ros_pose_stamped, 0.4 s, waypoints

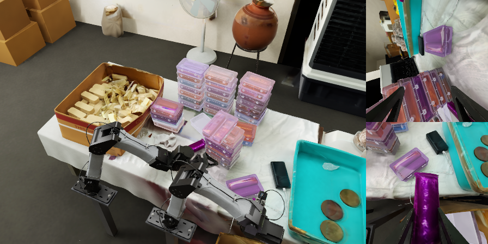R 104 -513 144, 65 -2 -76, -5 -100 -1, 42. L 245 -281 145, 52 -72 -46, -21 42 -89, 88. Camera -462 -466 1200, 63 28 -72, 41 -91 0
right_pose: {position: {x: 0.1045, y: -0.5126, z: 0.1441}, orientation: {x: 0.937, y: -0.025, z: 0.348, w: 0.002}}
right_gripper: {position: 0.0420}
left_pose: {position: {x: 0.2449, y: -0.2812, z: 0.1453}, orientation: {x: -0.231, y: 0.822, z: -0.488, w: 0.179}}
left_gripper: {position: 0.0879}

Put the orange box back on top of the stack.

right_pose: {position: {x: 0.1047, y: -0.5126, z: 0.1443}, orientation: {x: 0.937, y: -0.025, z: 0.349, w: 0.003}}
right_gripper: {position: 0.0360}
left_pose: {position: {x: 0.2665, y: -0.2135, z: 0.2734}, orientation: {x: -0.322, y: 0.655, z: -0.605, w: 0.317}}
left_gripper: {position: 0.0880}
